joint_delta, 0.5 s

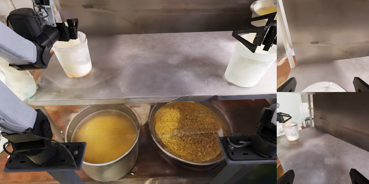R joints -34 53 32 -7 -79 -29, 266 -283 251, 69 72 -8, 72 -69 1, 91. L joints 6 82 29 57 16 0, 416 305 229, 98 -19 4, -19 -98 -2, 91. Camera -210 40 471, 70 0 -71, -3 -100 -2

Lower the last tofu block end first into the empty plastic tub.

R500500500500500500501 L547309415318544513501
